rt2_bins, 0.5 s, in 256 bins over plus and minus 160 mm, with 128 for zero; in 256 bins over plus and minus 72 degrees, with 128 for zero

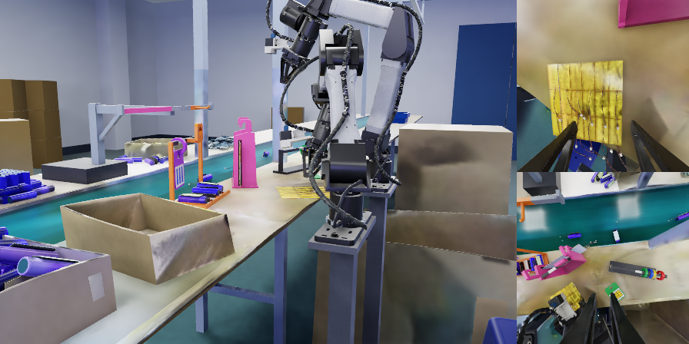R 300 -261 299, 49 -5 -87, -11 -99 -1, 20. L 172 -114 44, 22 32 -92, 46 -87 -19, 73. Camera -165 1025 258, 39 -90 -18, -92 -39 0

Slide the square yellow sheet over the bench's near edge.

0 128 128 128 128 128 128 202 128 130 118 129 128 128 52
